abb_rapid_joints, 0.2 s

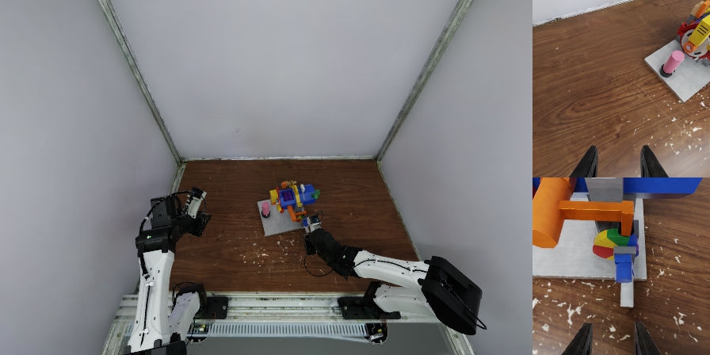R joints 50 70 25 0 26 26, 249 -115 75, 73 21 -65, 25 -97 -3, 37. L joints 11 51 57 -55 24 24, 250 285 244, 67 -29 -68, -39 -92 0, 38. Camera -130 49 910, 64 2 -77, 0 -100 -2
T_ROB_R: MoveAbsJ [49.9,70.0,24.8,0.4,25.6,25.6], vmax, fine, tool0;
T_ROB_R: g_MoveTo 36.6;
T_ROB_L: MoveAbsJ [11.1,50.5,57.2,-55.1,24.0,23.9], vmax, fine, tool0;
T_ROB_L: g_MoveTo 37.8;

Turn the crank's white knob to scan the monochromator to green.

T_ROB_R: MoveAbsJ [49.2,70.5,23.6,1.0,26.5,25.1], vmax, fine, tool0;
T_ROB_R: g_MoveTo 35.7;
T_ROB_L: MoveAbsJ [11.9,46.9,55.1,-54.2,21.0,20.2], vmax, fine, tool0;
T_ROB_L: g_MoveTo 36.8;
